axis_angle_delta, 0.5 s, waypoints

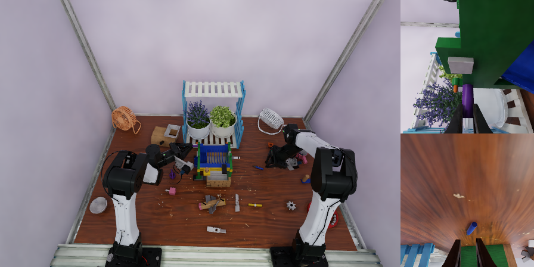R 382 -268 40, 6 40 -91, -99 16 1, 20. L 429 105 125, 52 -86 -1, -2 0 -100, 13. Camera -115 58 882, 64 0 -77, 0 -100 0

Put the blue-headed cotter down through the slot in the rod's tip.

right position: -1.2 0.1 0.8; rotation: -0.09 -0.07 -0.99 11.9; gripper: 2.0
left position: 0.0 0.0 0.0; rotation: -0.18 0.78 0.59 0.1; gripper: 0.0
